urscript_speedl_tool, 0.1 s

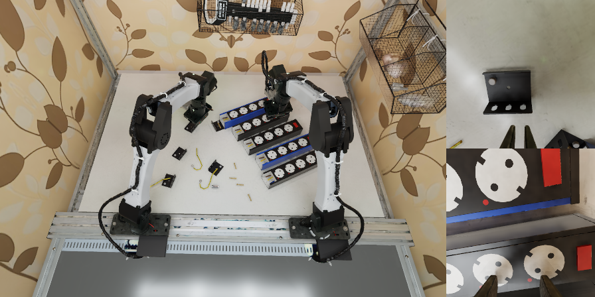R 208 825 626, -4 99 15, 97 0 26, 40. L -109 839 609, -11 99 8, 59 0 81, 10. Camera 884, 0 87 50, 100 0 0

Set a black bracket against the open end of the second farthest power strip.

speedl(in_tool([0.008, 0.004, 0.011, 0.00, 0.11, 0.01]), a=5) # right
rq_move(148) # right
speedl(in_tool([0.014, -0.011, 0.001, 0.04, 0.02, -0.08]), a=5) # left
rq_move(229) # left
